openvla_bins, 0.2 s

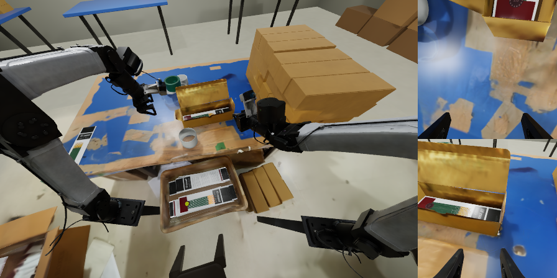R 136 -112 530, -36 -47 80, 91 -38 19, 43. L -273 -156 565, 17 33 93, 35 86 -37, 83. Camera 528, -4 -52 -85

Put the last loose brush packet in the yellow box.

128 128 128 128 128 128 115 108 130 130 126 123 116 224
